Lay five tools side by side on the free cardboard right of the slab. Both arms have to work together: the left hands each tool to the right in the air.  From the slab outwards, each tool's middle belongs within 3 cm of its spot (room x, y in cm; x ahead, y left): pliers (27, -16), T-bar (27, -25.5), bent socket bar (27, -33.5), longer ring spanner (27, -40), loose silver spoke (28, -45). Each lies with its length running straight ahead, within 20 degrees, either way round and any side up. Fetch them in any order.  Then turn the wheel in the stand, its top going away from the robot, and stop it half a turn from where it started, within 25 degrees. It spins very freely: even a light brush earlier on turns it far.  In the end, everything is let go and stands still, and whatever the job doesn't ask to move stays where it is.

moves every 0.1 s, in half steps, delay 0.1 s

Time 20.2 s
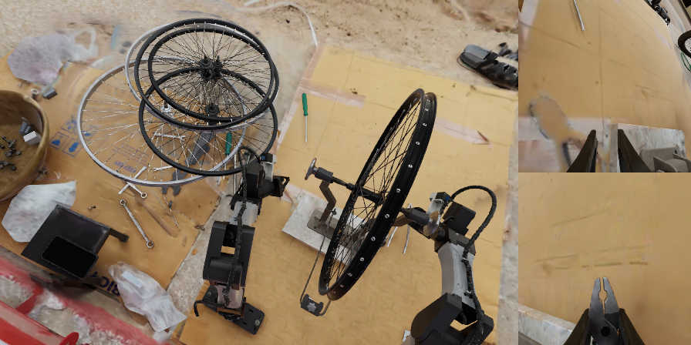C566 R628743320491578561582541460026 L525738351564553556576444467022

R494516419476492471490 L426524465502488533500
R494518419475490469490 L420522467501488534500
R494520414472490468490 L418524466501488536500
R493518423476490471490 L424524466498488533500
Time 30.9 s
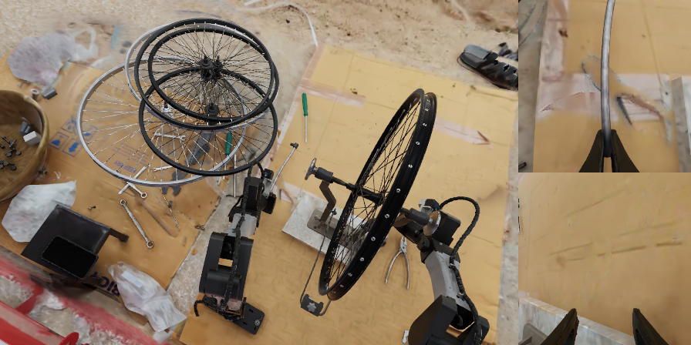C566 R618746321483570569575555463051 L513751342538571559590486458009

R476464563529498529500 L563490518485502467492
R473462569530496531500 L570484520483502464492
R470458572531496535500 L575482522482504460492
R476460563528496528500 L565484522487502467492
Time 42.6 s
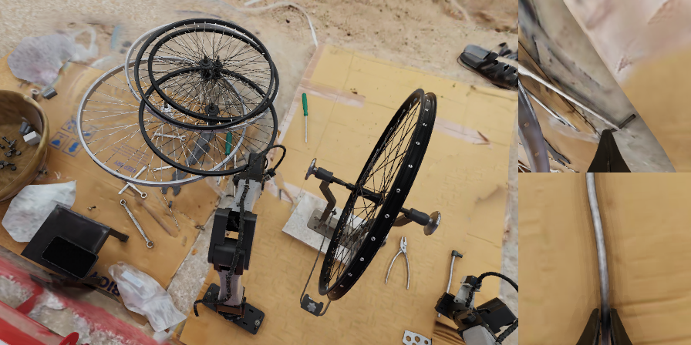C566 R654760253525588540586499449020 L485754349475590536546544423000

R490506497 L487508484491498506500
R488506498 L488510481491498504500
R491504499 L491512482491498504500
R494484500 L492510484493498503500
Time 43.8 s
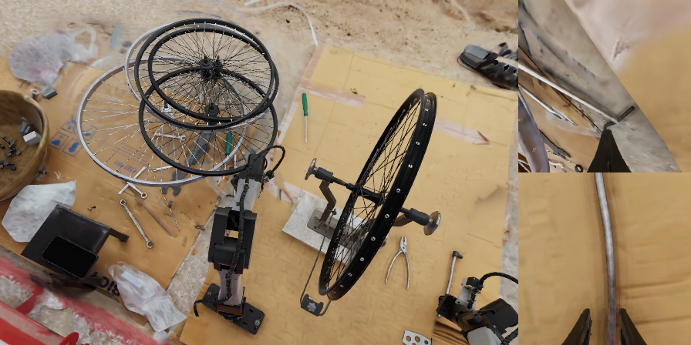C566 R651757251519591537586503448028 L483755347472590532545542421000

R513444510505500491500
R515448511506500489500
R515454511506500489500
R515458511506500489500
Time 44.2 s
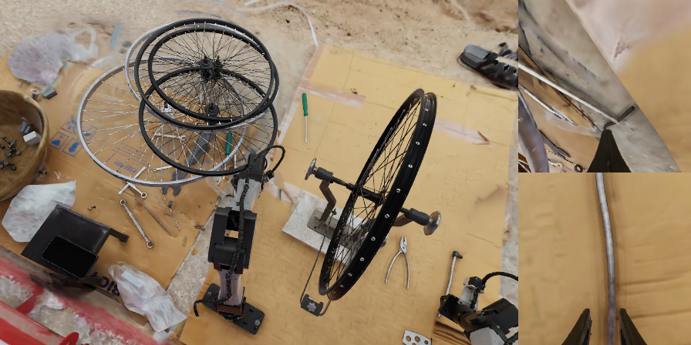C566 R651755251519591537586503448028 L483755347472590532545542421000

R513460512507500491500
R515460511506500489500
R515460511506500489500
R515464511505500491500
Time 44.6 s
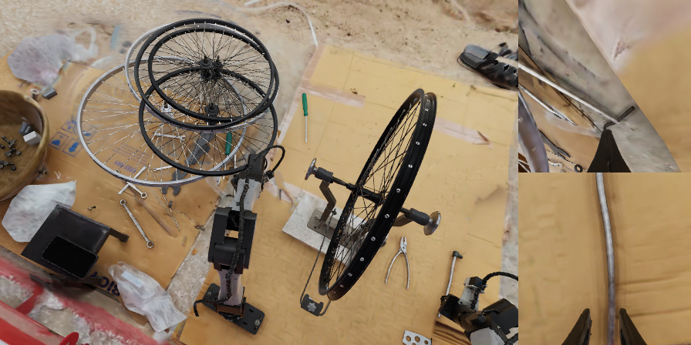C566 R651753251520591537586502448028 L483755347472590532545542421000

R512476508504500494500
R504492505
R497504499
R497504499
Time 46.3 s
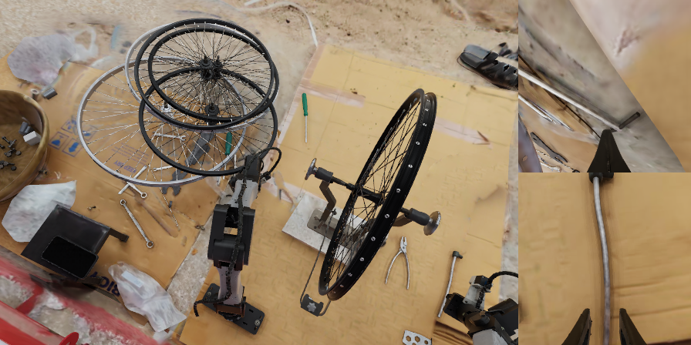C566 R653750253523589539586500448028 L480761347471591531545542421000

L507532508501506497500
L509522505
L507516506
L508512503
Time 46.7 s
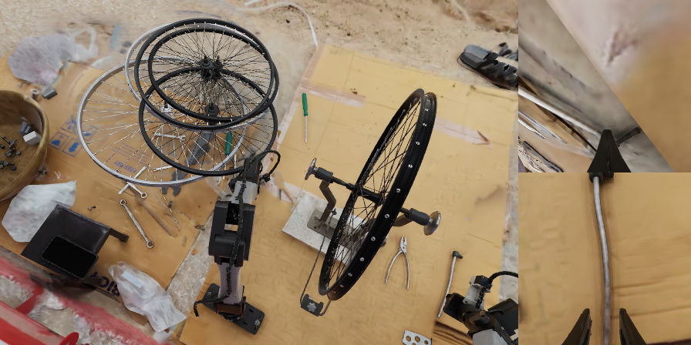C566 R653750253523589539586500448028 L480764348472590532545542421000

L507510502
L506510493
L506510487496504500500
L502510473
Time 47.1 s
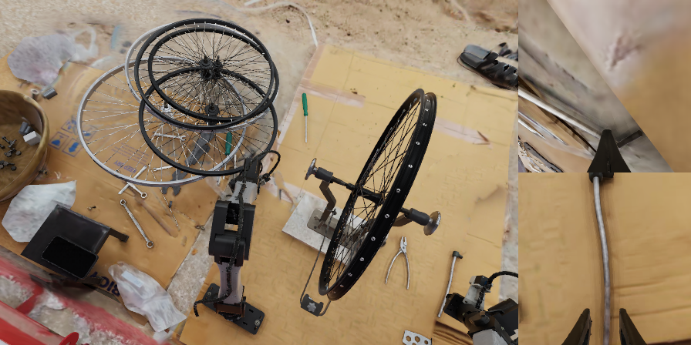C566 R653750253523589539586500448028 L480764348472590533544542421000

L501506465
L498504451
L496504437495504498500
L492504426493504498500
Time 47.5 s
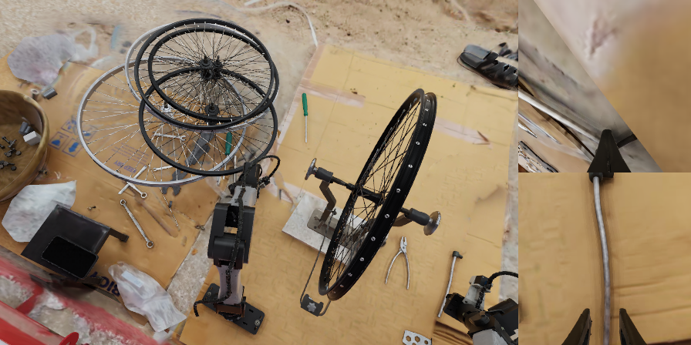C566 R653750253523589539586500448028 L480765344472589536544545422000

L492504426491502499500
L495478448491502499500
L499454470491502499500
L501434487493502498500
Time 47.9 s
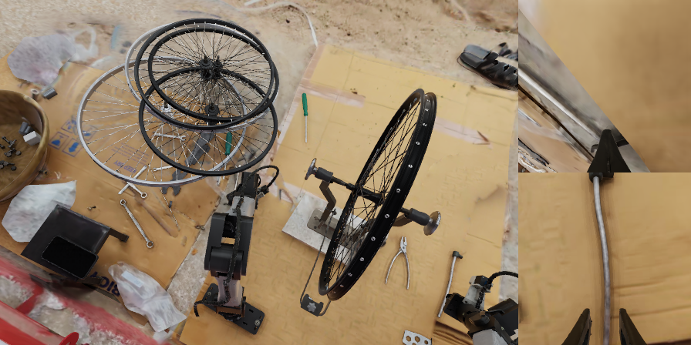C566 R653750253523589539586500448028 L479764336472590533544543421000

L503416501
L502428510507492486514
L500450506513484478507
L499474496515474468506
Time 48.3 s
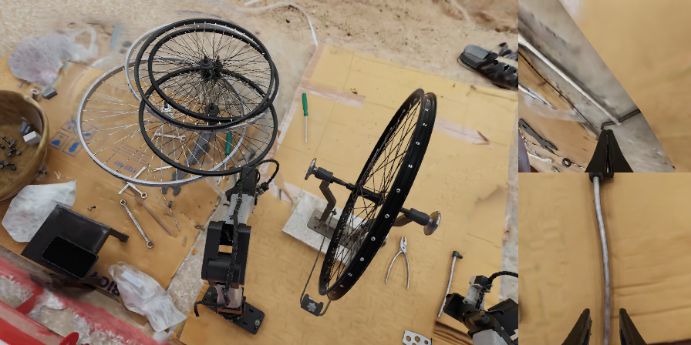C566 R653750253523589539586500448028 L478756337474590533546542422006

L500488496518470463500
L504490500523468461500
L508486510529468458500
L509480518531466458507
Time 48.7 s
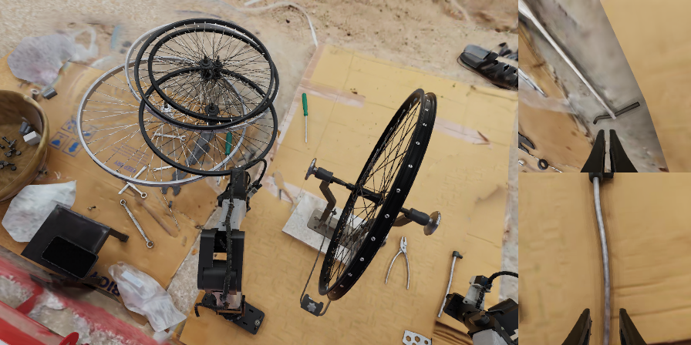C566 R653750253523589539586500448028 L476757333482592534563538432007

L509478522532466457507
L508478525534466456507
L510478524534466456500
L508476525534466456506
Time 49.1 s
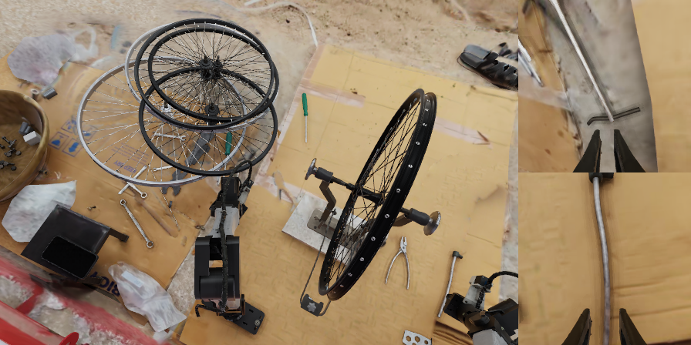C566 R653750253523589539586500448028 L475758333491590542581531450016

L507472529535466458500
L507470529537466457506
L508470531537468457500
L506470532537468457506
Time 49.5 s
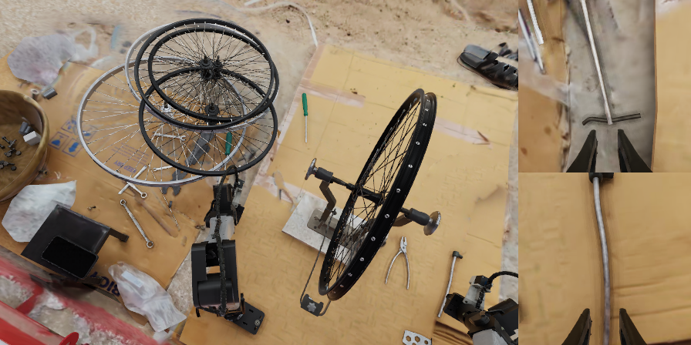C566 R653750253523589539586500448028 L475759332499586550593519469023

L504468533538468459500
L504464533533476470500
L507460534527488481500
L507458534522496489500
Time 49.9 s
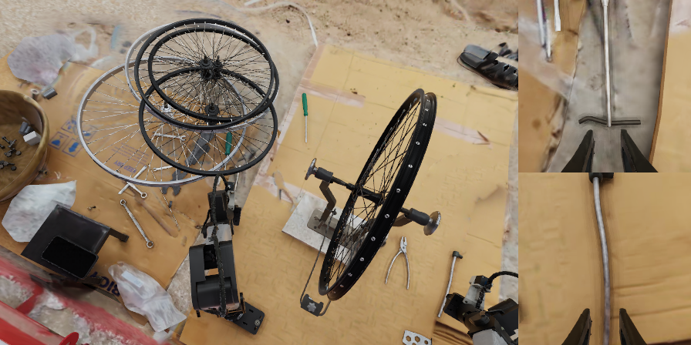C566 R653750253523589539586500448028 L475760332504581558599506486028

L505462528517498493500
L503466525516500496500
L502470521514500497500
L501472519512500497500
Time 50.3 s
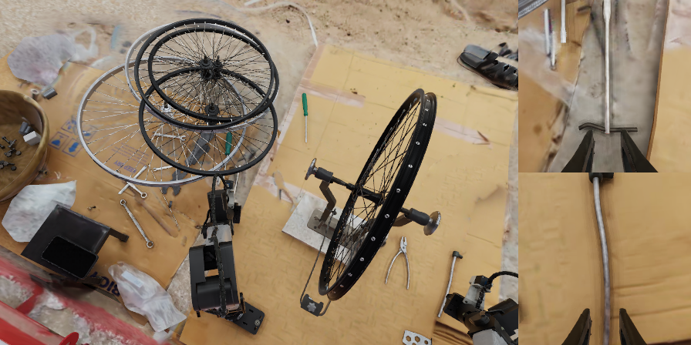C566 R653750253523589539586500448028 L475758334505578562599504488028

L501482513506500500500
L500492506
L500496504
L501496504
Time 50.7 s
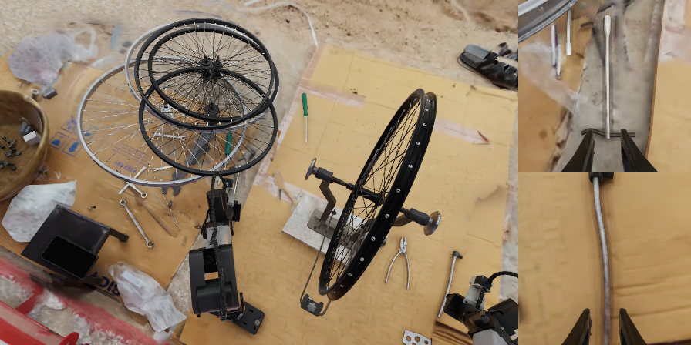C566 R653750253523589539586500448028 L475756336505576565599503488028

L501498504
hold
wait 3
L504522509502510499500
L508540520506518500500
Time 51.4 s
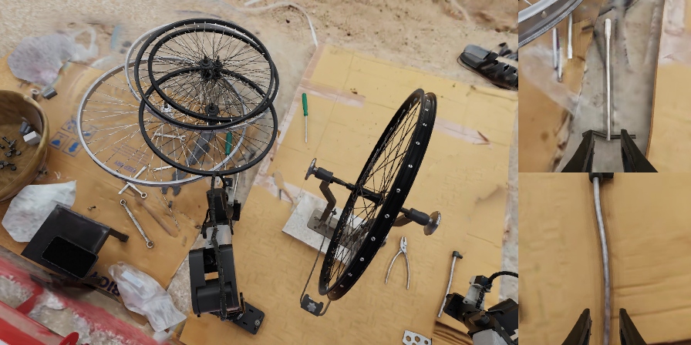C566 R653750253523589539586500448028 L475755336505575566599503488028

L512552525506522500500
L511554522506522500500
L507536519509516501500
L504526516509512501500
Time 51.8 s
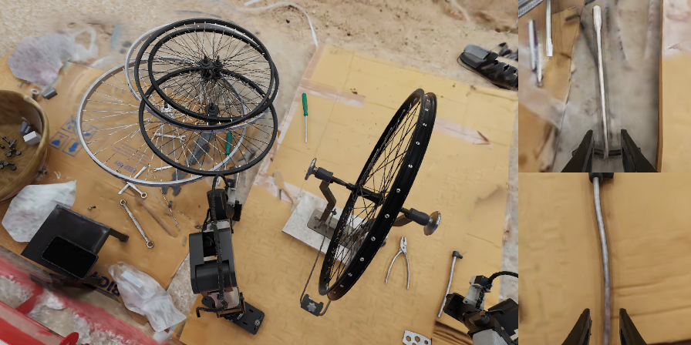C566 R653750253523589539586500448028 L477763339511575565598503480028

L504516509507508502500
L501514504504506500500
L502512499
L502516495
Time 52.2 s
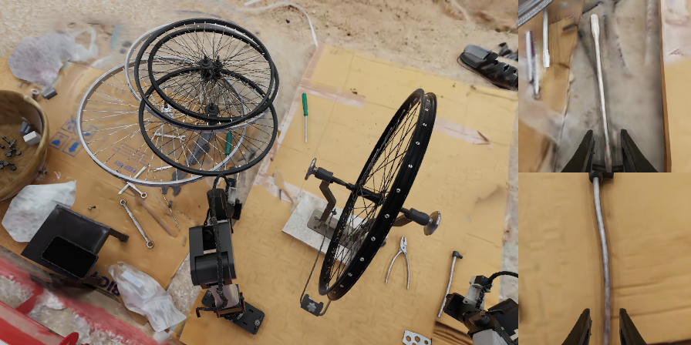C566 R653750253523589539586500448028 L477763341512572568597504478028

L501518491
L503520490
L502518488
L503512490
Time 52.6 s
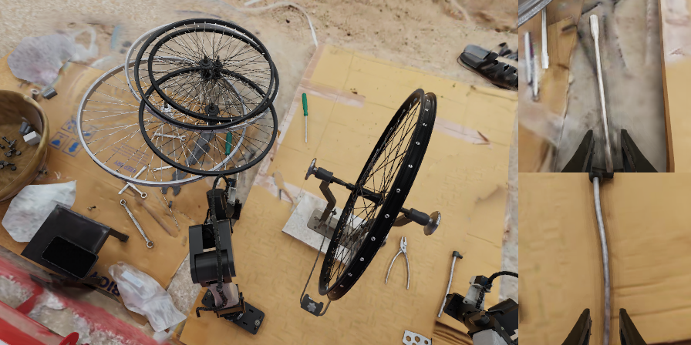C566 R653750253523589539586500448028 L477764341513572568597504477028

L502508493497500499472
L502506493497500499472
L502506493497500499489
L503506492496500500495
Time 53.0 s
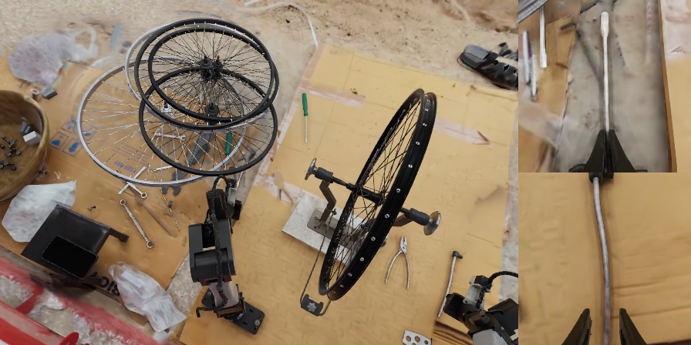C566 R653750253523589539586500448028 L477765341513571569597504476006

L503506492496500500495
L502506493496500500495
L501484497502500499495
L500460500509500501495
L499438503513502501495
L497416510519502503495
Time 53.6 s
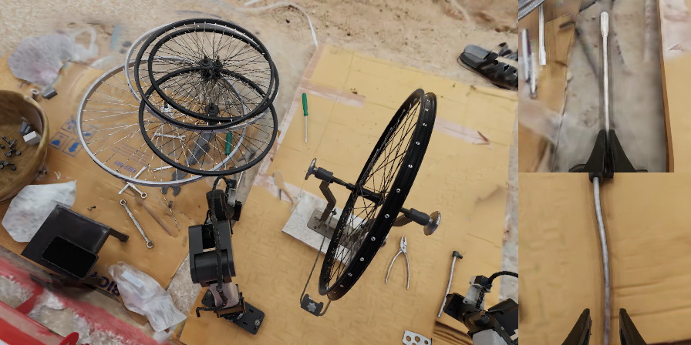C566 R653750253523589539586500448028 L477764340514572568597504476006

L495422521519502503495
L495440521516500502495
L496464517512500502495
L495468519512500502495
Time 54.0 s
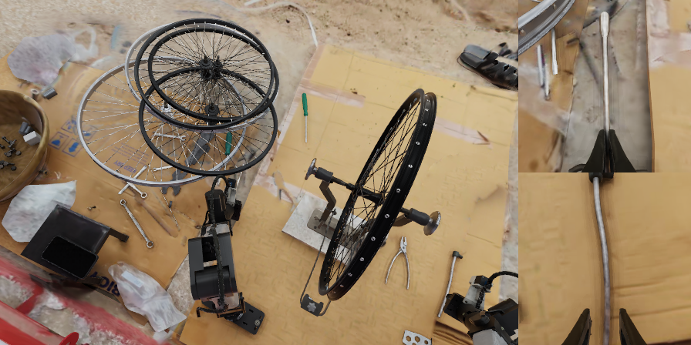C566 R653750253523589539586500448028 L477758339514570570597505476006

L494466522513500501495
L494466522513500501495
L495466521513500501495
L497468520512500502495
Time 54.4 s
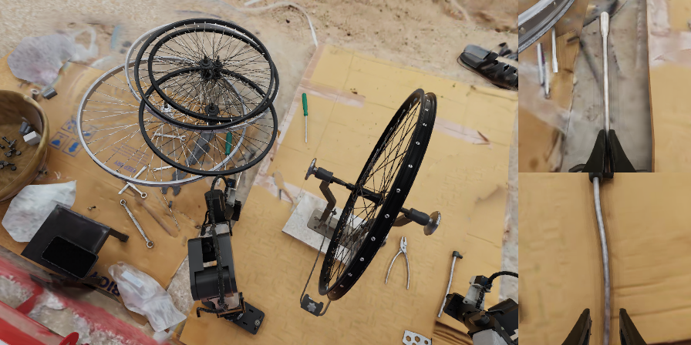C566 R653750253523589539586500448028 L477757339514569571597505476006

L498476518510500503495
L498484516507500502495
L498492512
L500496506
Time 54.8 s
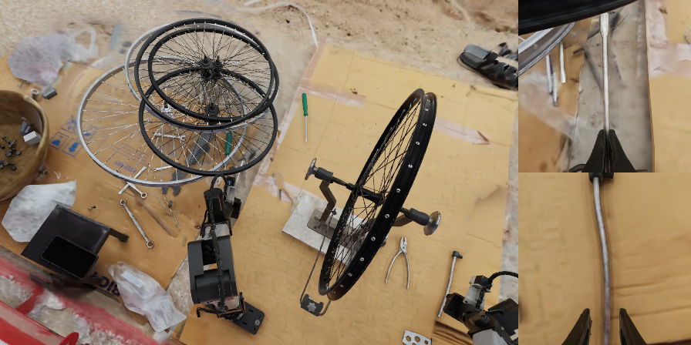C566 R653750253523589539586500448028 L477755341513567573597507476006

hold
hold
hold
hold
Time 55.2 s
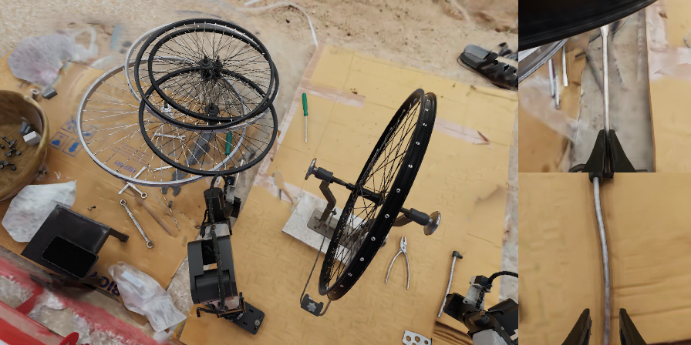C566 R653750253523589539586500448028 L476754342513566574597507477006

R490498528507500508509 L518502497500506500495
R477496556512500515509 L539502495500512500495
R470494581519500520505 L555502493500516500495
R467490595522498523508 L564502492498520501495
R467486597525500525508 L560502489498518501495
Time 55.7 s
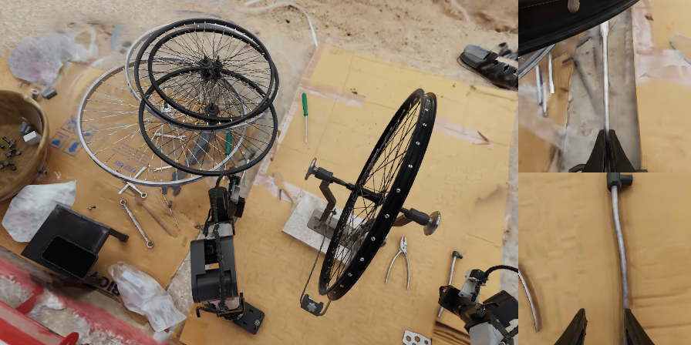C566 R648750262516588545586510449039 L483754342518566573595507470006

R468486594526502526505 L558502488498518501495
R467486595524502529505 L559502487498518501495
R468484599526502528500 L559502487498518501495
R471482600526502526500 L559502487498518501495
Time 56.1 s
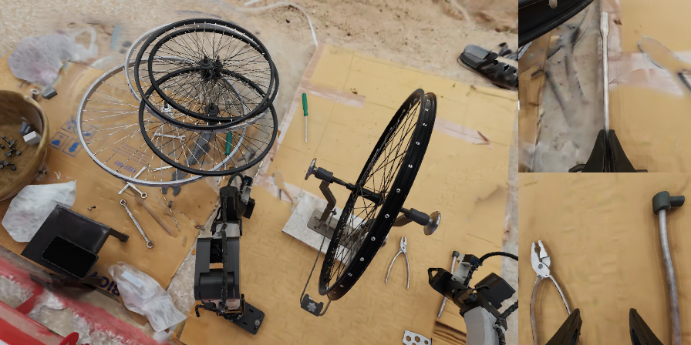C566 R643750273506585553583524451046 L492754342525566571592507461006

R471480600526502526500 L558494499496512491495
R471480600526502526500 L558486509494508479495
R471480600526500526500 L557480518491502471495
R469478601526500526500 L560486515484502465495
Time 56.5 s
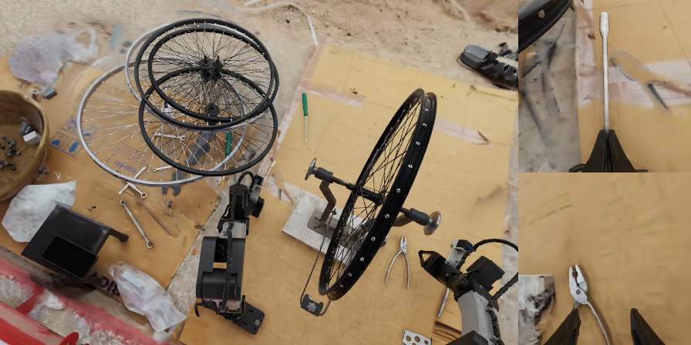C566 R638749287496579561579540453047 L501751343533563570589505454006

R469478601526500528500 L563500507477502464495
R469476601528500528500 L563508503474502463495
R470476602526498528500 L565510502473502464495
R470474602526498528500 L565508502473502464495
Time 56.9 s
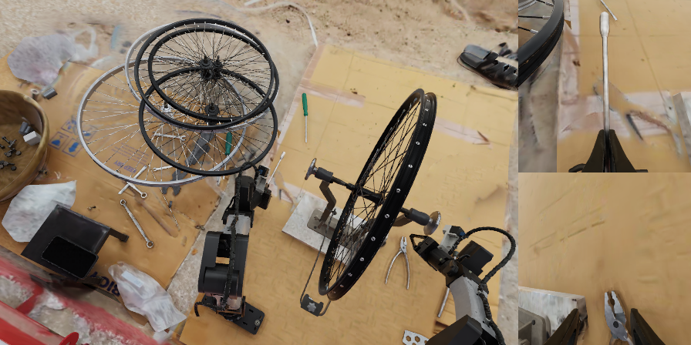C566 R632748303484570570571557458047 L511746348545558568587486453006

R470472604526498526500 L564504505473502465495
R467472601526496528500 L562504505473502465495
R467472601526496528500 L563506507473502465495
R468472599526496528500 L563508507473502465495
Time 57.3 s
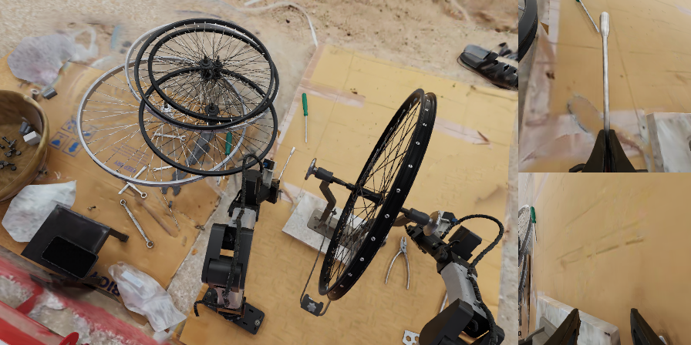C566 R626746317474560576562571465047 L521743351556555563583469454006

R466472598526496528500 L563506507473502465495
R466468598526494528500 L565500511475504465495
R467468595526494528500 L561498512477504464495
R465466596524494529500 L563496514477504464495
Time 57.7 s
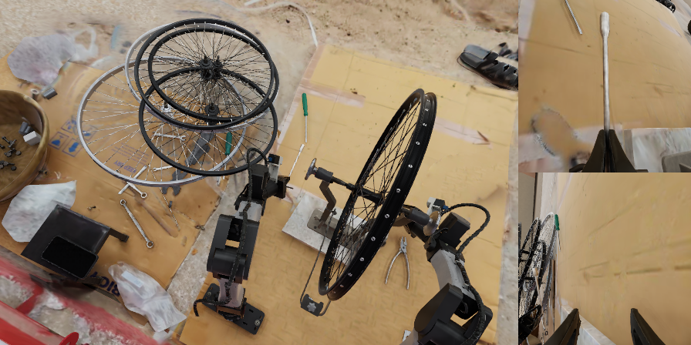C566 R621745331465548581550582473047 L530742354565550557576451457006

R462466595525494531500 L565498513475504465495
R462466588524494529500 L563498512476506466495
R456464584524492529500 L563498514476506466495
R451462582523492532500 L563498514475506465495
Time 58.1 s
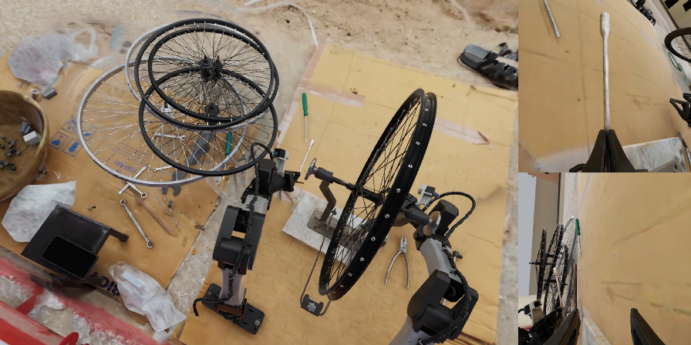C566 R614743343457535583537591481047 L540739357574544551565436460006

R455462576522494528500 L558500511477506468495
R447462573521494531500 L565498511473508465495
R441462569520494533500 L569494511473508464495
R457464554518496525500 L555498508477508470495
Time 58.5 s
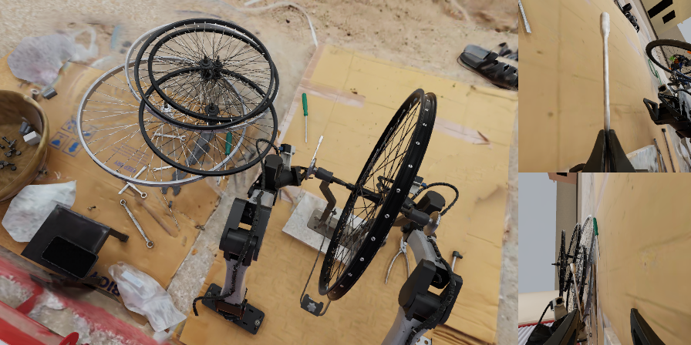C566 R607741353451523584523596487047 L548738360581537546554424465006

R455466548517496526500 L561498506475508469495
R455464548517496526500 L565496507469510465495
R458464547518498523500 L580498507466510462495
R459468542517498521500 L587500498462512459495
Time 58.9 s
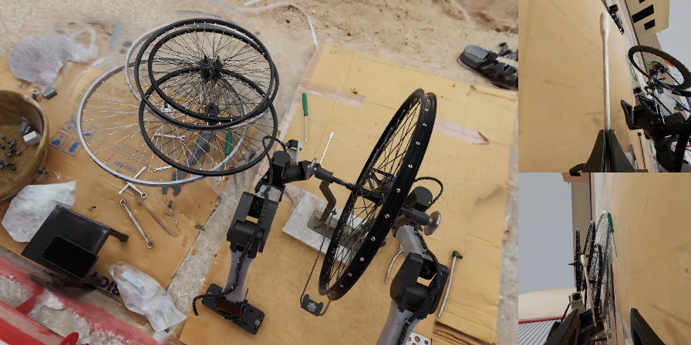C566 R600738360447512584509599492047 L557735363588527539540412472006

R469474531514498514500 L585506486461512462495
R484474526513502510500 L580508484462512463495
R498478516512504504500 L569508484464508469495
R503482512511504500500 L562508484469508471495
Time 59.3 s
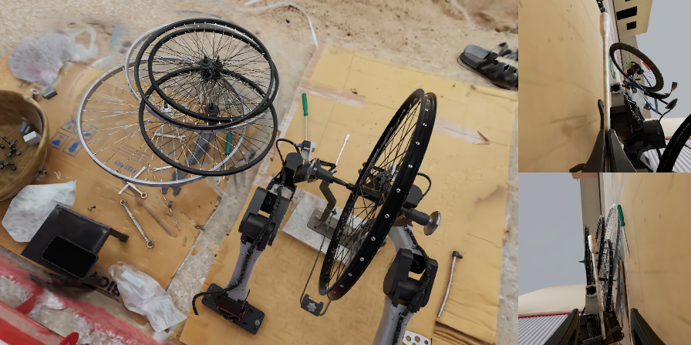C566 R594737363444504583500600495047 L571735361594516530521403486006

R504486511510504498500 L551508486473506476495
R504490511507504497500 L541512490477504481495
R504492511509504496500 L526514494481502486495
R504492511509504496500 L516516498486500491495
